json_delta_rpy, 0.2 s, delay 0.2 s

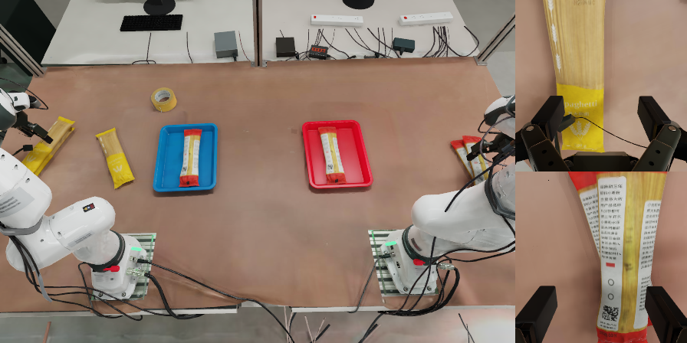R 319 -871 102, -1 -2 -100, -14 -99 2, 82. L 471 924 114, 0 2 -100, -35 -94 -2, 82. Camera -184 5 1073, 44 1 -90, -2 -100 -2

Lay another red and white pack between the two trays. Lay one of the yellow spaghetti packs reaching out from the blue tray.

{"right": {"position": {"x": -1.0, "y": -4.5, "z": -7.7}}, "left": {"position": {"x": 0.6, "y": 6.2, "z": -7.6}}}
